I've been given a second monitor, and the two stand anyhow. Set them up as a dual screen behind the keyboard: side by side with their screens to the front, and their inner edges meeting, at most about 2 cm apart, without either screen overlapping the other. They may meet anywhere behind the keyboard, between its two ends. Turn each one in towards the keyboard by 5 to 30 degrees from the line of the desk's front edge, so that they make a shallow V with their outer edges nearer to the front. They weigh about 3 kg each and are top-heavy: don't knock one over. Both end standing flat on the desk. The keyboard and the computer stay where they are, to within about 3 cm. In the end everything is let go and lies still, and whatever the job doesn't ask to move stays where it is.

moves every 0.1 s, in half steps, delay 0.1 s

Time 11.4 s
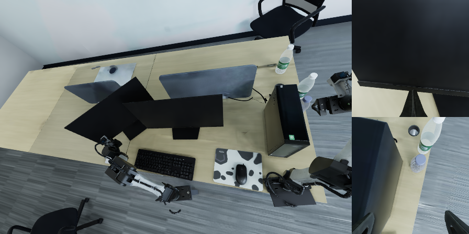C559 R613670328494587548600503506094 L306715335441521578579499561000

L491502511
L481502524
L484498533500502500500
L490486537500504502500
L496482536500506502500
L498484534
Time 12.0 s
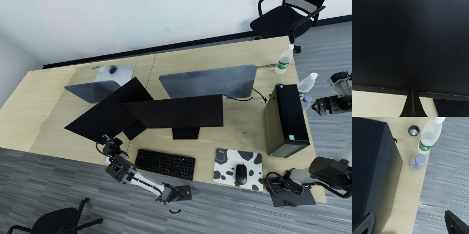C559 R613670328494587548600503506094 L305717339442521579580499560000

L498492534498506498500
L499496532498506498500
L489492543498522498500
L478486554498536500500
L477484562498542500500
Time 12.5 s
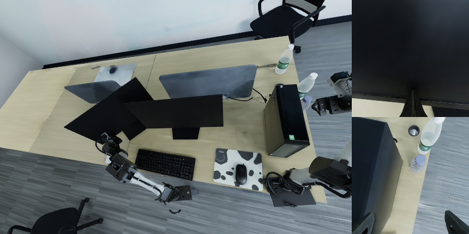C559 R613670328494587548600503506094 L303715343444519581582499557000

L489486563496544498500
L501486564494542497500
L507490569492542497500
L514492574492544497500
L518494578494544497500
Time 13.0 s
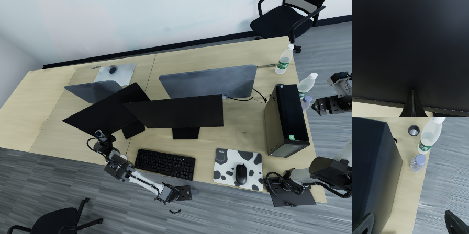C559 R613670328494587548600503506094 L294711350458517589590500543000

L526496579494544495500
L532496582494546495500
L537496584492546495500
L543498587493548493500
L552506576491540493500
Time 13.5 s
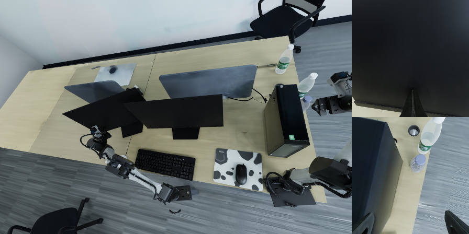C559 R613670328494587548600503506094 L288707358473516595596502527000

L560514563491536491500
L553522532489522487500
L541522510491514487500
L534522500491508487500
L532504501495506491500
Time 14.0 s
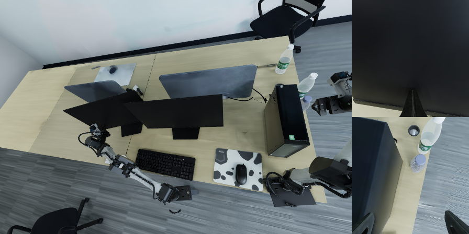C559 R613670328494587548600503506094 L288711361479519596598500521000

L519458494500504502500
L507422489505500509500
L502410484507498511500
L496410481507496513500
L490410479507494513500
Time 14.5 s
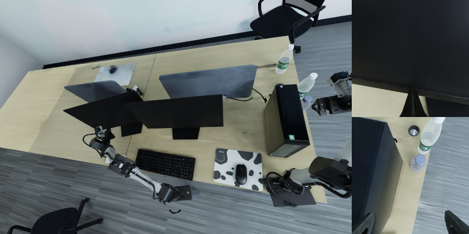C559 R613670328494588548600503506094 L290720360481525595597493521000

L488414477507494513500
L488416477505494511500
L487416474505494511500
L486416476507494511500
L488418479507496511500
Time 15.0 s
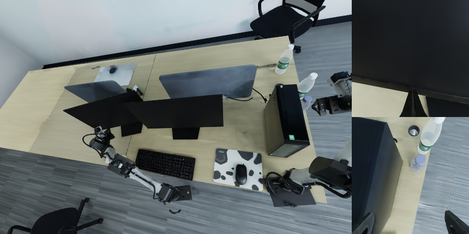C559 R613670328494588548600503506094 L290719359479525594597494523000

L490418481507498511500
L492418483507498511500
L494418485505498511500
L494418485505498511500
L496426485505498509500
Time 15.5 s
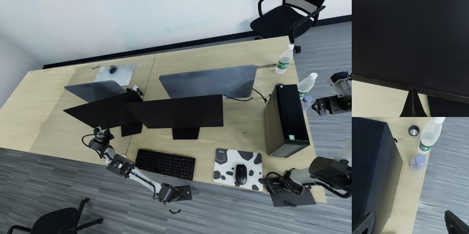C559 R613670328494588548600503506094 L289717358478524594597495524000

L497446490503500506500
L500478496
L502510500
L502520504
L502520504
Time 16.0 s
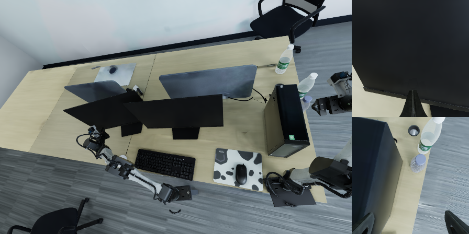C559 R613670328494588548600503506094 L288706356475520595597500525000

L502520504
L502518504
L502514504
L502514504
L500514504
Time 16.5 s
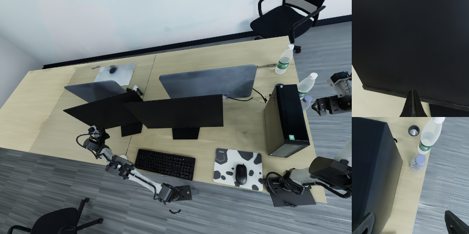C559 R613670328494588548600503506094 L288706356475521595597499525000

L500516502
L500516502
L502520502
L500518500
L500512500
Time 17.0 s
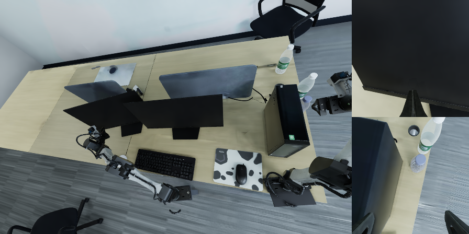C559 R613670328494588548600503506094 L288707356475521595597498525000

L502506500
hold
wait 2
R494484503508492501500 L528500485500502500500
R487468505518484502500 L553502471500506500500
R481460506522480504500 L566488465502506502500
